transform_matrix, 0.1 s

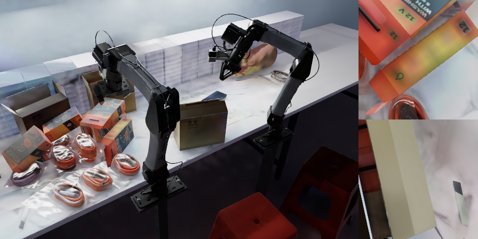R 184 -116 300, 23 41 -88, 87 -50 -1, 10. L 271 362 303, 46 0 -89, 1 -100 0, 92. Camera -685 662 884, 69 -44 -58, -54 -84 0
right matrix: 0.446 0.866 0.225 0.184 0.762 -0.499 0.413 -0.116 0.470 -0.013 -0.883 0.300; gripper: 0.010
left matrix: 0.888 0.009 0.460 0.271 0.010 -1.000 0.000 0.362 0.460 0.004 -0.888 0.303; gripper: 0.092

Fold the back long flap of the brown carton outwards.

right matrix: 0.283 0.944 0.167 0.170 0.813 -0.329 0.480 -0.074 0.509 0.000 -0.861 0.311; gripper: 0.004
